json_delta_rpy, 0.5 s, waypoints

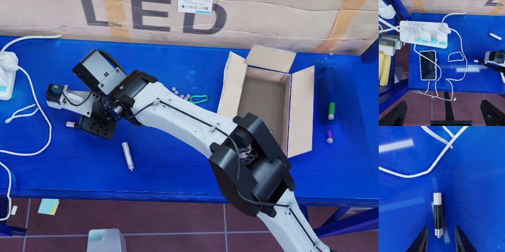R 341 146 35, 10 49 -87, 98 -21 -1, 36. L 274 353 296, 44 0 -90, 0 -100 0, 95. Camera 0 -1 853, 37 -9 -92, -3 -100 8

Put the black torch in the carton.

{"right": {"position": {"x": 0.4, "y": 12.7, "z": 8.6}, "rotation": {"roll": 2.9, "pitch": -0.6, "yaw": 1.7}}, "left": {"position": {"x": -0.1, "y": 0.0, "z": 0.0}}}
